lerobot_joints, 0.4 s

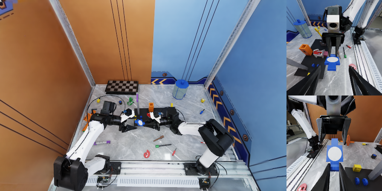R joints 37 98 40 50 -60 -7, 226 49 183, -13 99 -8, 99 13 1, 19. L joints -12 66 52 -46 60 54, 212 116 222, 9 -90 -43, -99 -11 3, 68. Camera -131 52 897, 64 1 -77, 1 -100 -1
{"right_j1.pos": 37.0, "right_j2.pos": 97.6, "right_j3.pos": 40.3, "right_j4.pos": 49.6, "right_j5.pos": -59.9, "right_j6.pos": -6.7, "right_grip.pos": 21, "left_j1.pos": -11.8, "left_j2.pos": 66.1, "left_j3.pos": 52.0, "left_j4.pos": -46.1, "left_j5.pos": 59.7, "left_j6.pos": 54.3, "left_grip.pos": 73}

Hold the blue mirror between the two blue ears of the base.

{"right_j1.pos": 37.0, "right_j2.pos": 97.6, "right_j3.pos": 40.3, "right_j4.pos": 49.6, "right_j5.pos": -59.9, "right_j6.pos": -6.7, "right_grip.pos": 0, "left_j1.pos": -15.8, "left_j2.pos": 66.4, "left_j3.pos": 49.3, "left_j4.pos": -33.8, "left_j5.pos": 56.1, "left_j6.pos": 46.1, "left_grip.pos": 73}
